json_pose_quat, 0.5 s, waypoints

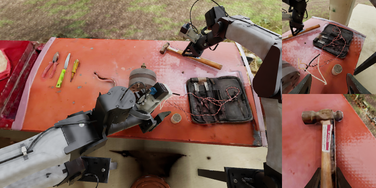R 544 -97 18, 21 53 -82, 87 -49 -9, 27. L 196 32 161, 46 -76 -45, -85 -52 1, 59. Camera 33 71 575, 43 6 -90, 7 -100 -4
{"right": {"position": [0.544, -0.097, 0.018], "rotation": [0.187, -0.830, -0.470, -0.235], "gripper": 0.027}, "left": {"position": [0.196, 0.032, 0.161], "rotation": [0.258, 0.745, -0.414, 0.455], "gripper": 0.059}}

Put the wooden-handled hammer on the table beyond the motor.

{"right": {"position": [0.541, -0.096, 0.014], "rotation": [0.198, -0.825, -0.474, -0.237], "gripper": 0.000}, "left": {"position": [0.180, 0.006, 0.075], "rotation": [0.260, 0.739, -0.422, 0.457], "gripper": 0.060}}
